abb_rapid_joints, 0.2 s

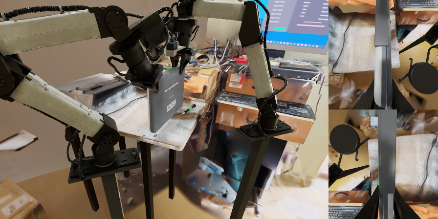R joints 44 115 120 -95 -23 -91, 220 -7 214, -27 28 -92, 71 71 1, 25. L joints -85 47 55 -69 -22 -35, 79 132 206, 41 -41 -82, -70 -71 1, 25. Camera -446 256 421, 84 -26 -48, -30 -96 0
T_ROB_R: MoveAbsJ [43.8,114.8,119.6,-94.9,-22.9,-91.3], vmax, fine, tool0;
T_ROB_R: g_MoveTo 25.2;
T_ROB_L: MoveAbsJ [-84.8,47.1,54.8,-69.2,-21.9,-34.7], vmax, fine, tool0;
T_ROB_L: g_MoveTo 25.0;

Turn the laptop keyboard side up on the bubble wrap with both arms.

T_ROB_R: MoveAbsJ [44.0,114.3,119.0,-93.3,-23.8,-91.6], vmax, fine, tool0;
T_ROB_R: g_MoveTo 19.3;
T_ROB_L: MoveAbsJ [-84.9,47.1,54.9,-67.0,-22.6,-35.0], vmax, fine, tool0;
T_ROB_L: g_MoveTo 19.4;
